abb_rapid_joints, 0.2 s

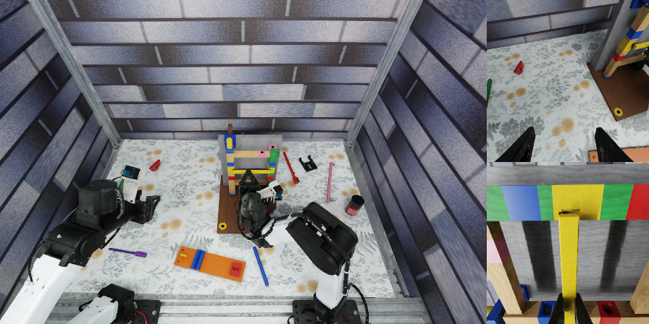R joints 45 105 42 65 44 89, 403 -72 179, 100 1 1, 1 0 -100, 11. L joints -17 46 55 -43 1 1, 258 226 262, 79 -25 -57, -30 -95 0, 60. Camera -122 -53 875, 64 0 -77, 0 -100 0
T_ROB_R: MoveAbsJ [44.7,105.3,42.3,64.7,43.9,89.0], vmax, fine, tool0;
T_ROB_R: g_MoveTo 11.2;
T_ROB_L: MoveAbsJ [-16.6,45.6,54.6,-43.2,0.6,0.7], vmax, fine, tool0;
T_ROB_L: g_MoveTo 60.3;

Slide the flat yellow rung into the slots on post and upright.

T_ROB_R: MoveAbsJ [44.2,105.6,42.9,63.4,42.9,89.1], vmax, fine, tool0;
T_ROB_R: g_MoveTo 0.0;
T_ROB_L: g_MoveTo 61.2;
